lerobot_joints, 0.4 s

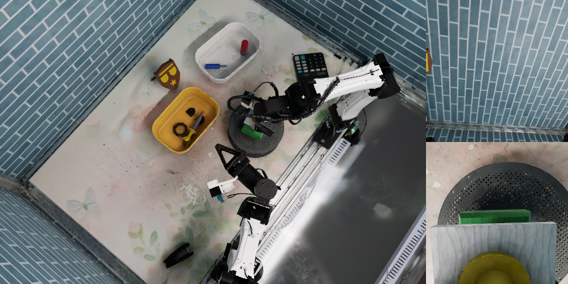R joints 53 80 72 -65 12 41, 206 -89 180, 33 11 -94, 19 -98 -5, 69. L joints -70 60 29 39 -65 -92, 235 100 297, 99 -9 7, -5 18 98, 90. Camera 72 344 1417, 17 -21 -96, -79 -62 0
{"right_j1.pos": 53.0, "right_j2.pos": 80.0, "right_j3.pos": 72.4, "right_j4.pos": -65.1, "right_j5.pos": 11.9, "right_j6.pos": 40.9, "right_grip.pos": 74, "left_j1.pos": -69.7, "left_j2.pos": 59.7, "left_j3.pos": 28.9, "left_j4.pos": 39.4, "left_j5.pos": -65.0, "left_j6.pos": -92.5, "left_grip.pos": 97}

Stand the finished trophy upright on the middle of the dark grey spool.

{"right_j1.pos": 53.1, "right_j2.pos": 80.5, "right_j3.pos": 70.1, "right_j4.pos": -65.1, "right_j5.pos": 14.1, "right_j6.pos": 41.5, "right_grip.pos": 30, "left_j1.pos": -69.7, "left_j2.pos": 59.8, "left_j3.pos": 28.9, "left_j4.pos": 39.5, "left_j5.pos": -65.1, "left_j6.pos": -92.5, "left_grip.pos": 97}
